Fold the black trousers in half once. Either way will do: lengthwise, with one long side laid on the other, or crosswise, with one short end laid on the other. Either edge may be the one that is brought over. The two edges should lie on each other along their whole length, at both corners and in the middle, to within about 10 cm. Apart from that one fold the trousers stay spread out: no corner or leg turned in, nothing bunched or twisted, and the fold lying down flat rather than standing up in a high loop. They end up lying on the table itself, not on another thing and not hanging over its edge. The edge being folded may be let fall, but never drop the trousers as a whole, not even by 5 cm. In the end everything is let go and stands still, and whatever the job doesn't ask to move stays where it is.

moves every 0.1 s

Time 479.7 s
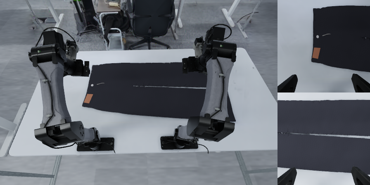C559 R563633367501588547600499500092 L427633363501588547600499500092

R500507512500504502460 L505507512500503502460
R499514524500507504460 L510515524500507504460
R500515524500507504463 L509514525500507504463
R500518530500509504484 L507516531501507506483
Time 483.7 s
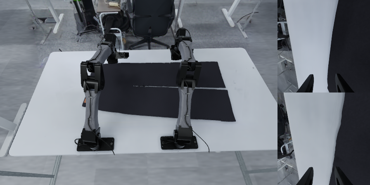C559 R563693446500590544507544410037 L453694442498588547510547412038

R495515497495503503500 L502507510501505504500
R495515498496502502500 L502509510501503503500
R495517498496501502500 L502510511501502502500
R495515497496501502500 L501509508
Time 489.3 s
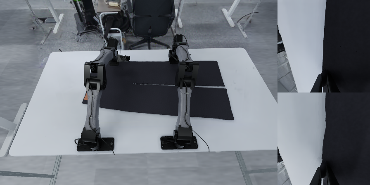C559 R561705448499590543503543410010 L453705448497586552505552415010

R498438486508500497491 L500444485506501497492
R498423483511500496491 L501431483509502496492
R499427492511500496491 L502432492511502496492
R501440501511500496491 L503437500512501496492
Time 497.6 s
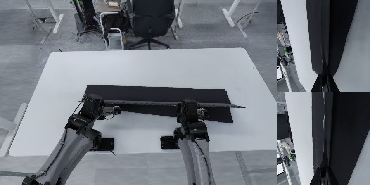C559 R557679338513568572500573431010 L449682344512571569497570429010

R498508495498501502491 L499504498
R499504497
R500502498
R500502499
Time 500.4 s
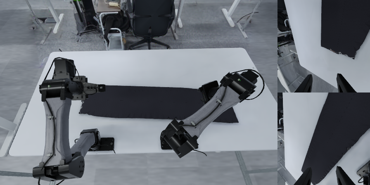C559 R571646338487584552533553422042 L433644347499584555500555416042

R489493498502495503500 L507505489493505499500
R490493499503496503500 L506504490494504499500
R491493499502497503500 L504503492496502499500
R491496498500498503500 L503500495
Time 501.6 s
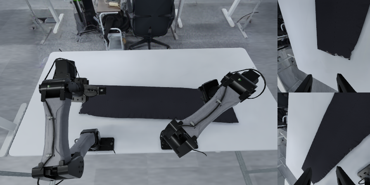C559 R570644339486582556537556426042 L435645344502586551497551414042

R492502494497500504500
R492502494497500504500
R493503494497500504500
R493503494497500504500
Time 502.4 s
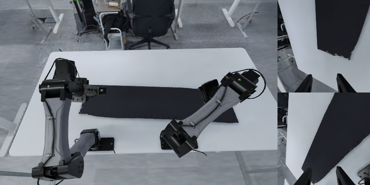C559 R571644339486582556537556426042 L435645344502586551497551414042

R492503495497500504500
R492503495497500504500
R492502495497500504500
R492503495497500504500
R492503495497500504500
R493503495497500504500
R493502494497501504500
R493503494497501504500
R493503495497500504500
R493503495497500505500
R493503495497500505500
R493503495497500505500
done
